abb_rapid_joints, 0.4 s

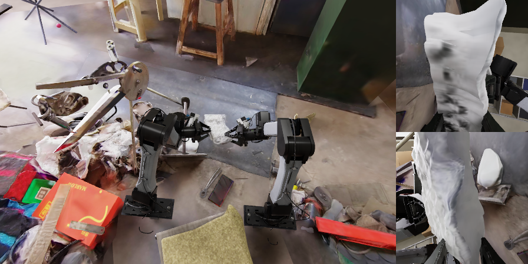R joints 4 121 61 -12 -64 25, 360 -76 226, 6 90 -42, -15 -41 -90, 39. L joints -14 127 46 56 58 -72, 379 14 234, 27 -93 -23, 13 -21 97, 37. Camera -165 49 1137, 51 2 -86, 8 -100 2
T_ROB_R: MoveAbsJ [4.3,121.2,60.5,-12.4,-63.6,25.4], vmax, fine, tool0;
T_ROB_R: g_MoveTo 39.0;
T_ROB_L: MoveAbsJ [-13.9,127.1,46.1,55.7,57.5,-71.9], vmax, fine, tool0;
T_ROB_L: g_MoveTo 37.5;

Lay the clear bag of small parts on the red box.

T_ROB_R: MoveAbsJ [4.4,121.5,60.8,-13.5,-63.9,24.5], vmax, fine, tool0;
T_ROB_R: g_MoveTo 0.0;
T_ROB_L: MoveAbsJ [-14.3,127.6,46.2,56.4,57.0,-72.3], vmax, fine, tool0;
T_ROB_L: g_MoveTo 0.0;
